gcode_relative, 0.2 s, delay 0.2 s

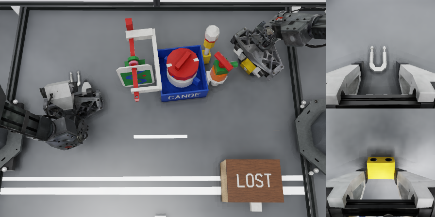R 210 -256 15, -2 5 -100, -79 -62 -1, 40. L 156 246 12, 86 16 -49, 19 -98 1, 50. Camera -158 -16 821, 29 1 -96, 0 -100 -1

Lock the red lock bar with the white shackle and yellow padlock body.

T1 G91 G1 X0.0 Y0.0 Z0.0 A0.0 B0.0 C0.0 S0.0
T2 G91 G1 X0.0 Y-0.4 Z0.1 A0.0 B0.0 C0.0 S0.0
